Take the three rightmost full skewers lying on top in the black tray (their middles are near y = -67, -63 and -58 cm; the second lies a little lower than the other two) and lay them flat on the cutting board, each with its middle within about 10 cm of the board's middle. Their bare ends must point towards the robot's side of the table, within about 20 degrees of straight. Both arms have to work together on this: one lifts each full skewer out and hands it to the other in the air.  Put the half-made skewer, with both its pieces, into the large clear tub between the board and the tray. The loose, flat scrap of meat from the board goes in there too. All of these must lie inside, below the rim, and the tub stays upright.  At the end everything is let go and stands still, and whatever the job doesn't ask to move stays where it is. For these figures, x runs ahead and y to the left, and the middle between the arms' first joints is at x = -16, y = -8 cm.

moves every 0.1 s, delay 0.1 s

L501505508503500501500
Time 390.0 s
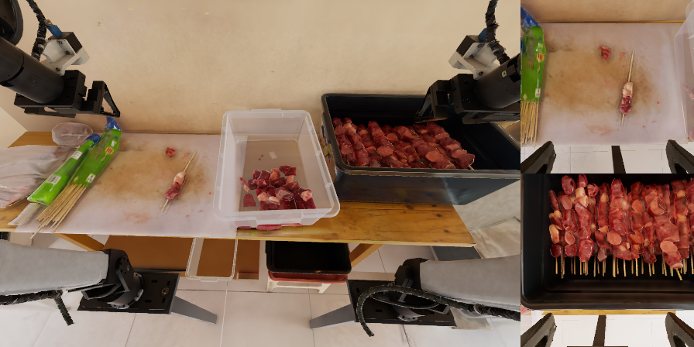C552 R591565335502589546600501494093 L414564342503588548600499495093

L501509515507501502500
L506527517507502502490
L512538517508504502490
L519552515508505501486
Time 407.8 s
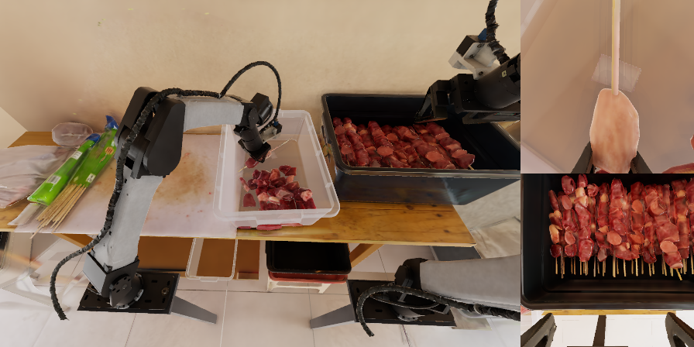C552 R591565335502589546600501494093 L500638376520596519564502423027

L513495497501504496490
L512495498501503496490
L509495499501502497490
L504496501
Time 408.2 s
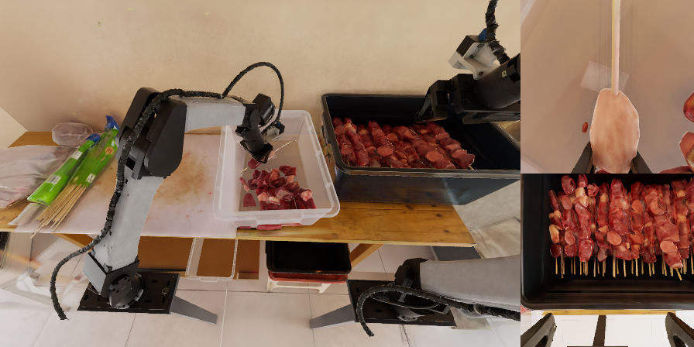C552 R591565335502589546600501494093 L503637375523595519561500421027

L500497501
L499497502
L499497502
L499497501
L499497501
L499497501
L499498501
L499497501
L500497501
L500498501
L500498501
L499498501
L500498500
L500498500
L500498500
L500498501
L498499498499500501522
L496500495498500501522
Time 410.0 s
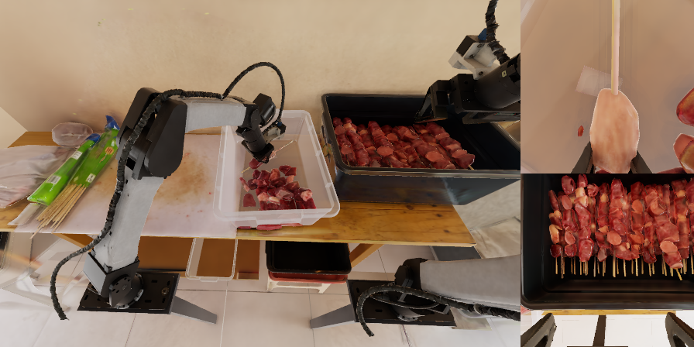C552 R591565335502589546600501494093 L503637375524595518561500421028

L493492492496498503519
L490485489494497504500
L487465488494493505500
L484449488494489505500
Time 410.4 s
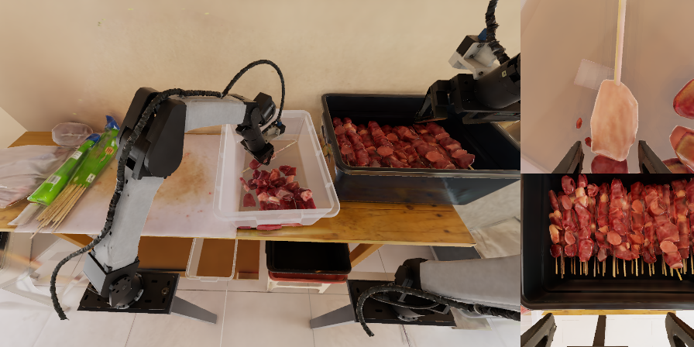C552 R591565335502589546600501494093 L502635374522596516562499421047

R499499501501498500500 L484428493497485503500
R497499502501496500500 L485415498500482501500
R505500507502493499500 L474417505503480499500
R512501511503491499500 L460426508504478498500
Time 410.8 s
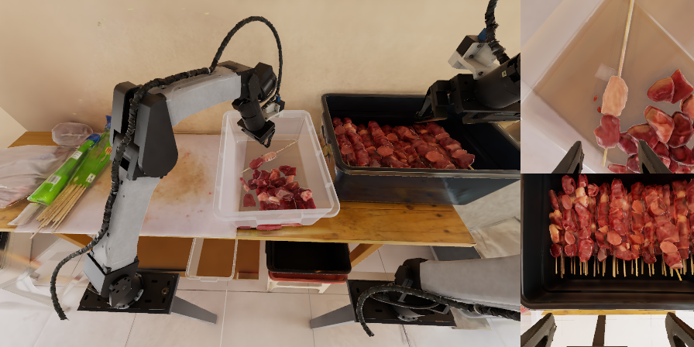C552 R591565335501589546600501496093 L502612376522595521571499429047

R532506518502491499500 L432456504500477500500
R548509523502492499500 L414477503497476502500
R564511530503492499500 L406496500495477503500
R572509535504491498500 L408504500496479503500
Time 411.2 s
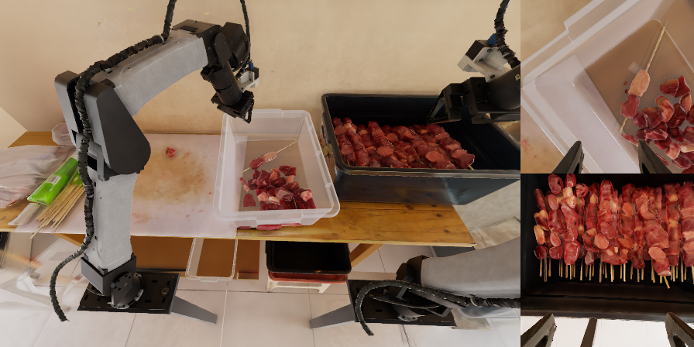C552 R603569339500589545600501498093 L483595379520594529585499447047

R577511539507489497500 L413509504498480502500
R579514541508489496500 L416507509502480501500
R573528536507489496485 L419513514504480500500
R568538532506490497485 L420521515505479500500
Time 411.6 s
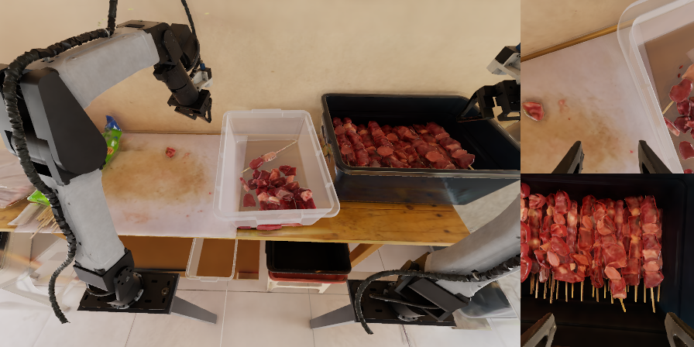C552 R630576349500588547600500501090 L453596380511595530595499469047

R552546522504491499473 L425536511503480501513
R542548516503492500481 L430548508502481501513
R526537510503494501483 L442552504500484501513
R514531506502495502493 L452549501499486501506
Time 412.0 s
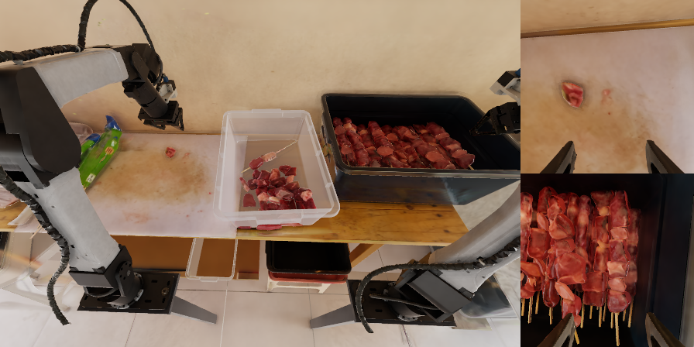C552 R649593355498588547600499506058 L425610381503595530600499493062

R505519504502496502500 L467537502500489501506
R501511504501497502500 L476533501499492501500
R499506503501498502500 L487525500498495500500
R498506502501498503500 L492521499498497500500
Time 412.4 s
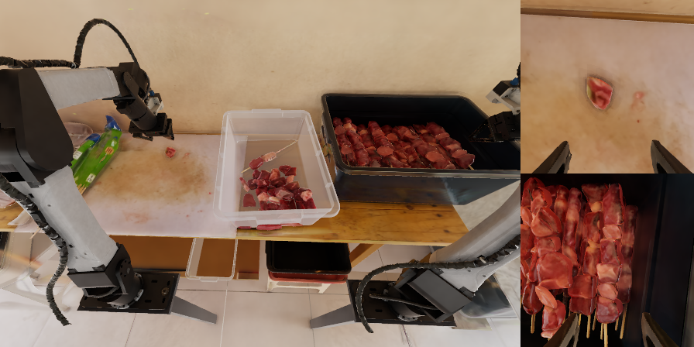C552 R651596355497588548600499508054 L417616381500595532600499501068

R498506501501498503500 L496519498497498500500
R498506501500498503500 L497519497496498500500
R498506500500499503500 L497518496496498500500
R499505499 L497518496495498500500
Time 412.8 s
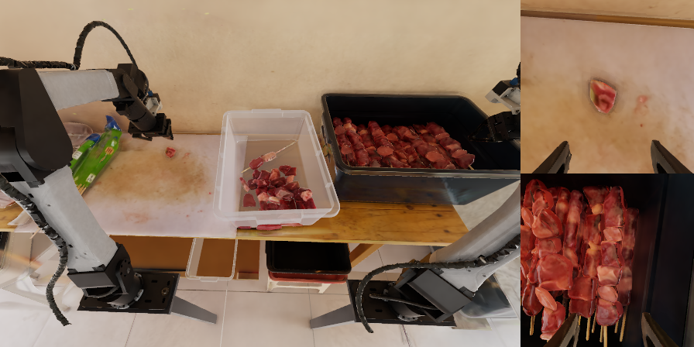C552 R651597356496587548600500509054 L417617382500594533600499502068

R499502499 L497517496496498500500
L497512496497499501500
R498501499 L498505498
R498501499
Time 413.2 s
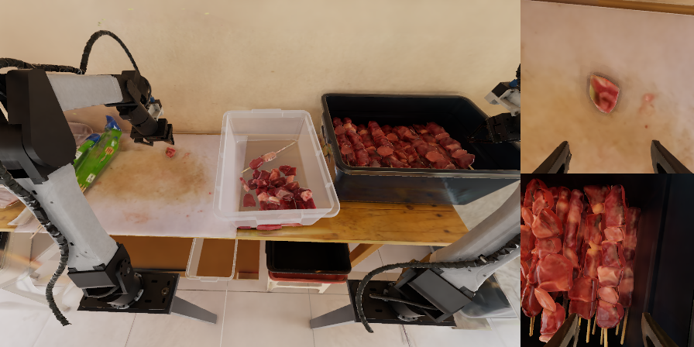C552 R651597356495587549600501510054 L416621381499596529600500504068

L500498501
hold
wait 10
R506503502502504498500 L499503507501498500500
R513507503504508495500 L497507514503495500500
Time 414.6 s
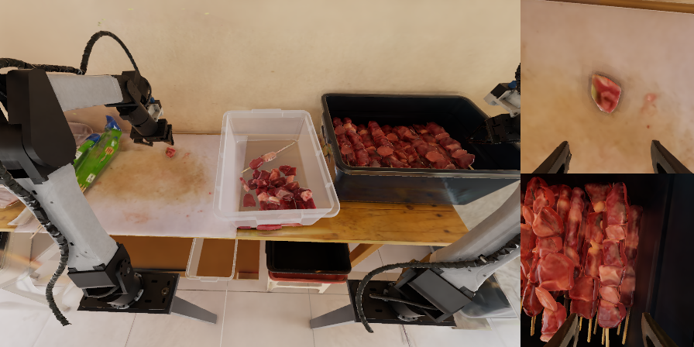C552 R650598356494587548600502509054 L416621381499596529600500504068

R509519497503510496500 L497518522502493500500
R506521491503510495500 L496528526502492500500
R507518493503508495500 L497530524501494500495
R511516497503506494500 L497527519502495500495
